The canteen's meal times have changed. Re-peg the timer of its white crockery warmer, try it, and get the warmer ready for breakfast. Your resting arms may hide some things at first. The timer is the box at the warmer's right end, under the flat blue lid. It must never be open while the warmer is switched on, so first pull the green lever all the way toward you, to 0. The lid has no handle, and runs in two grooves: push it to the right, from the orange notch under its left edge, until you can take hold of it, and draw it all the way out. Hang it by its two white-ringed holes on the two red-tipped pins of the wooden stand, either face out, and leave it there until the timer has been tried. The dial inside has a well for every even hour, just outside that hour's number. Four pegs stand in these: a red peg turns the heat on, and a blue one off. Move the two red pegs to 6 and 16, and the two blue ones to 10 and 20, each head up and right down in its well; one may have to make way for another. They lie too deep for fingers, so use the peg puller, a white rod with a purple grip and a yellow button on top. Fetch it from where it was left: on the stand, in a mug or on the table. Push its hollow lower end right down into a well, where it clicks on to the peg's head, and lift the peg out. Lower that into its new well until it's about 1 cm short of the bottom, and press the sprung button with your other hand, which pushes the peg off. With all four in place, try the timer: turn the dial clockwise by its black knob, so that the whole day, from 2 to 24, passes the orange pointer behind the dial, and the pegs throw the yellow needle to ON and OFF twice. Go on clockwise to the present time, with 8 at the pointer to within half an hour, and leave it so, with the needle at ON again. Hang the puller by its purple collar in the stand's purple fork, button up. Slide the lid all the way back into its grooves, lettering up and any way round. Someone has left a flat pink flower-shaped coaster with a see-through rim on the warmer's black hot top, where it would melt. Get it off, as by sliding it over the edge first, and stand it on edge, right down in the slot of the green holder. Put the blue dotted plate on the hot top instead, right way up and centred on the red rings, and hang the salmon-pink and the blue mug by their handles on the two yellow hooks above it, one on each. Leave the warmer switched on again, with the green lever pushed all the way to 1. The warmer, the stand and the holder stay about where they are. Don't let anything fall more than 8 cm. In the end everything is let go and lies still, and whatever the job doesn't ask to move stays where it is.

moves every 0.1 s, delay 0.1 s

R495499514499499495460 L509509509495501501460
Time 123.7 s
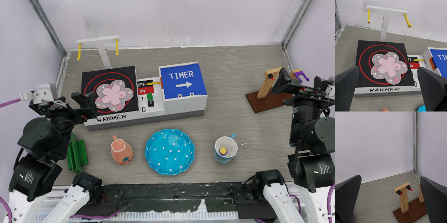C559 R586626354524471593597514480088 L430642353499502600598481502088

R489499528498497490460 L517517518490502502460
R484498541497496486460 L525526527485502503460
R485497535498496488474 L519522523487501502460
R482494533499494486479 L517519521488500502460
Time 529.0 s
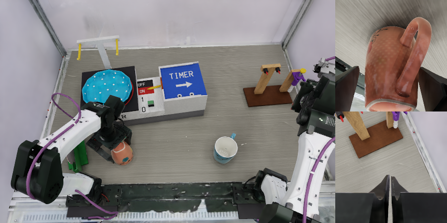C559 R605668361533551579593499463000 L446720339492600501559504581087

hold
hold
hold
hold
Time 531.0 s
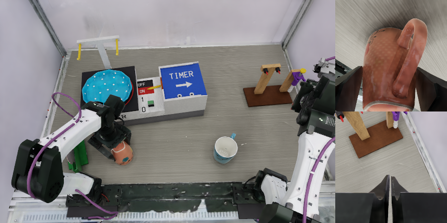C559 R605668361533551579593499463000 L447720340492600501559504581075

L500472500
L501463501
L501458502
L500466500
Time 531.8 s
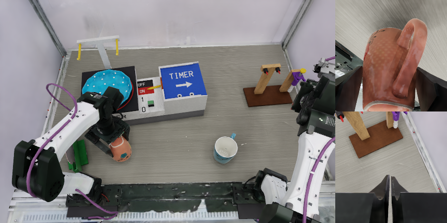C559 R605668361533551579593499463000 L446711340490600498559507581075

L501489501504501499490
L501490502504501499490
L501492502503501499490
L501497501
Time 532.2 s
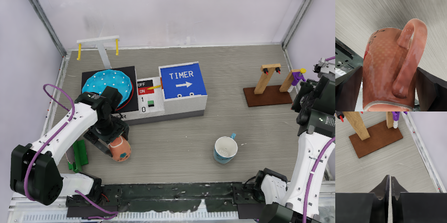C559 R605668361533551579593499463000 L446708340492600502559504581076

hold
hold
hold
L494482497507502503490
L488464494515505506490
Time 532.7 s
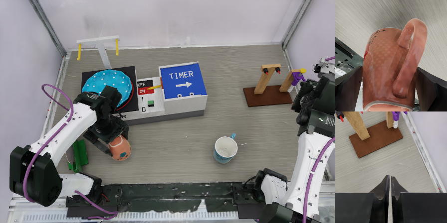C559 R605668361533551579593499463000 L446707340491600502559503581076

L483450495521507510490
L480445497524507512490
L478455506523504514490
L477466515522502516490
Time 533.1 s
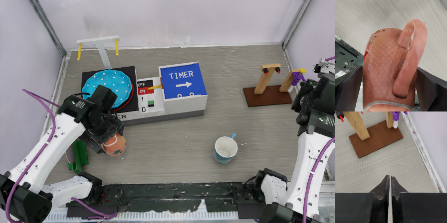C559 R605668361533551579593499463000 L443691338487596527566488574075

L478471525523500517490
L480470533525500517490
L481467539528499516490
L482464543530498516490
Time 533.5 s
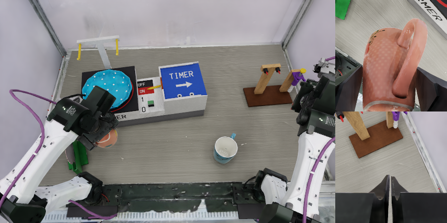C559 R605668361533551579593499463000 L438683342475587543569485570075

L483460546533497516490
L484456549534496516490
L484453549535494515490
L484450549535493515490
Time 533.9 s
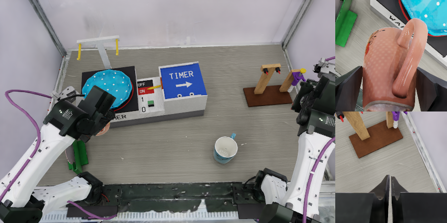C559 R605668361533551579593499463000 L433676350464571560572480567075

L484448547536491514490
L483447545536489514490
L482449541536486513490
L481452538535484513490
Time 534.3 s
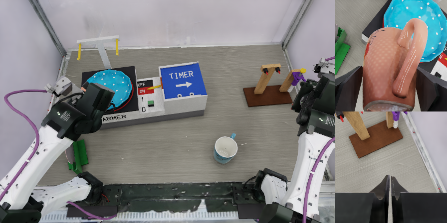C559 R605668361533551579593499463000 L429665360454550574571471564075

L481459534533482511490
L481462531532480510490
L482468527530480507490
L483472524528480505490
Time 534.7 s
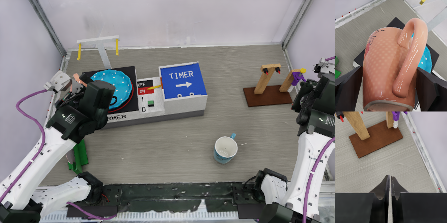C559 R605668361533551579593499463000 L426660367442528577568465564075

L484481523524481503490
L486487522522483501490
L489494523519484500490
L492501524517486499490
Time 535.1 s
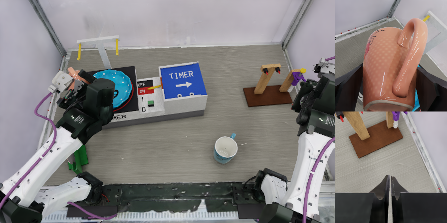C559 R605668361533551579593499463000 L423659373433514573563459566075

L493502524517487498490
L493504522517488497490
L493504522515488498490
L494503521513489498490
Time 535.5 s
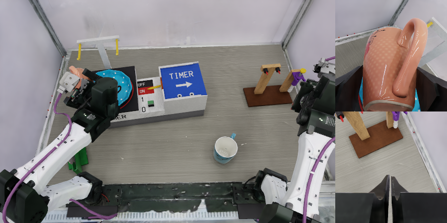C559 R605668361533551579593499463000 L422664380427508568558456568075

L494502518511490498490
L494502514508492498490
L494501510507493499490
L494501509505494499490
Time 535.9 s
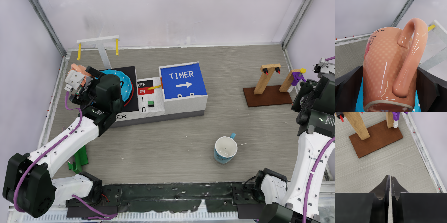C559 R605668361533551579593499463000 L421667385423506563555455571075

L495501508505494499490
L495502508504495499490
L496500508504495499490
L496498509505495499490
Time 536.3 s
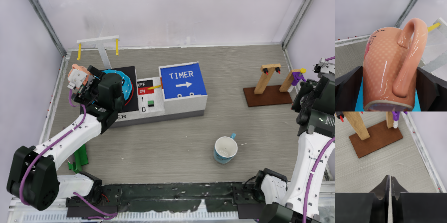C559 R605668361533551579593499463000 L420670387421507562554459573075

L497495507506495499490
L497491505507496498490
L497488503508496497490
L497487502509496497490
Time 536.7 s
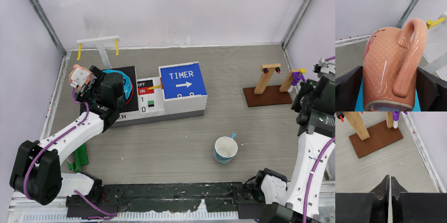C559 R605668361533551579593499463000 L420672388421507561554461575075

L497487502508496497490
L497488502508496497490
L497489502508496497490
L498492503507497498490
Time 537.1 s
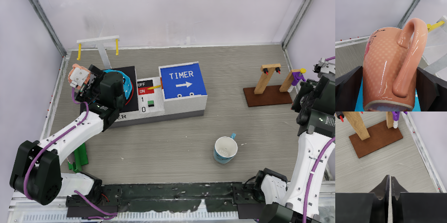C559 R605668361533551579593499463000 L420670388420506559552459575075

L500495502505499498490
L501498502503500499490
hold
hold
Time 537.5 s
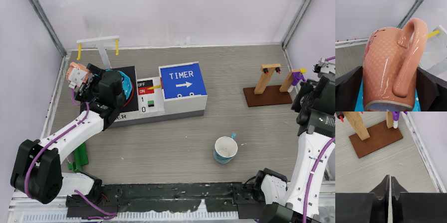C559 R605668361533551579593499463000 L419668389419504558550453573075

L501503500
L501503500
L501504500
L501504500
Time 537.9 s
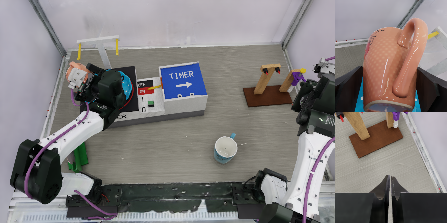C559 R605668361533551579593499463000 L419668389419504558550453573075

L501504500
L501503500
L501503500
L500504506498500501490
L499505512497498501490
L498505517497498501490
L497499519499497500490
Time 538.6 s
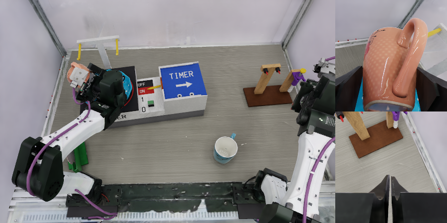C559 R605668361533551579593499463000 L419672391418505557550458576075

L498492518502497499490
L499489518503498498490
L499490518502498498490
L498491518502498499490
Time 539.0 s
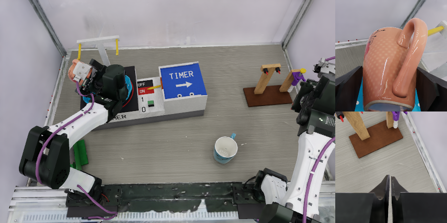C559 R605668361533551579593499463000 L419672396416505554548459578075

L497494519501497499490
L497497520
L498498520501498499490
L499499518501499499490
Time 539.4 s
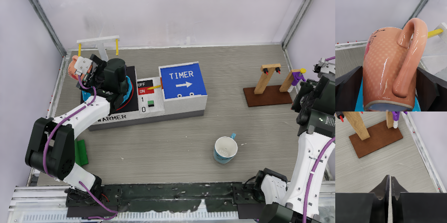C559 R605668361533551579593499463000 L417672400414505551545461580076

L500500515500499499490
L500501512
L500504510499500500490
L501508507497501500490
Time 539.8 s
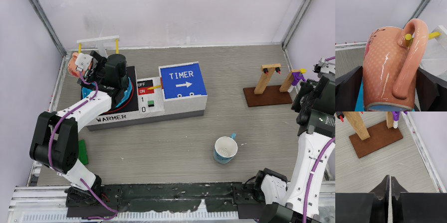C559 R605668361533551579593499463000 L417672403413505549543460581076

L501511506496502501490
L501513506495502501490
L501513506495502501490
L501513505495502501490
